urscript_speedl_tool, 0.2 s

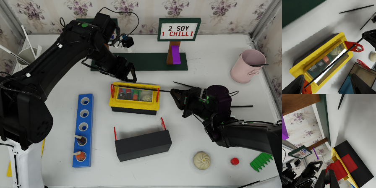R 121 627 359, -62 36 70, -7 86 -50, 5. L -58 580 398, 51 86 -1, 71 -43 -55, 80. Camera 717, 0 87 49, 100 0 0

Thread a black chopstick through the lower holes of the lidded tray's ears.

speedl(in_tool([-0.014, 0.008, 0.003, 0.02, 0.06, 0.02]), a=5) # right
rq_move(255) # right
speedl(in_tool([0.000, 0.000, 0.000, 0.00, 0.00, 0.00]), a=5) # left
rq_move(10) # left
